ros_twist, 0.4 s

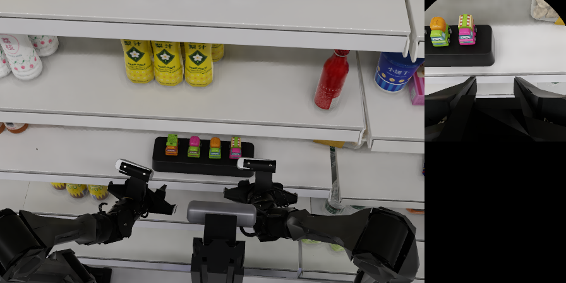R 249 -82 116, 66 2 -75, 0 -100 -3, 45. L 237 165 100, 71 -22 -67, 30 95 0, 46. Camera -255 -9 1248, 48 3 -88, 7 -100 0

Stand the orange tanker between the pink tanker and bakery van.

right_twist: {linear: {x: 0.000, y: -0.002, z: 0.004}, angular: {x: 0.02, y: 0.00, z: 0.01}}
right_gripper: {position: 0.045}
left_twist: {linear: {x: 0.000, y: 0.000, z: 0.000}, angular: {x: 0.00, y: 0.00, z: 0.00}}
left_gripper: {position: 0.046}
